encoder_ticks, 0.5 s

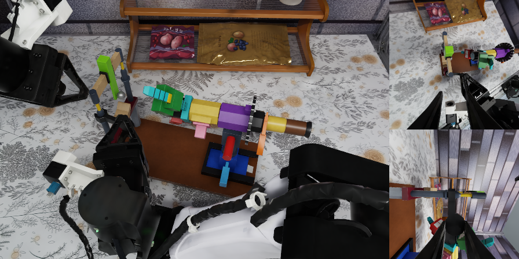R joints 75 119 64 55 69 -91, 276 109 174, 100 9 -1, 1 4 100, 33. L joints -17 74 84 -68 15 -1, 277 174 268, 40 -39 -83, -40 -89 23, 43. Camera -30 4 590, 59 -2 -81, -2 -100 1
2902,3407,2777,2672,2838,1009,33,1852,2895,3004,1270,2220,2034,43

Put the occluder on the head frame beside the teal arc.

2902,3415,2775,2692,2838,1010,0,1852,2895,3004,1270,2220,2034,43
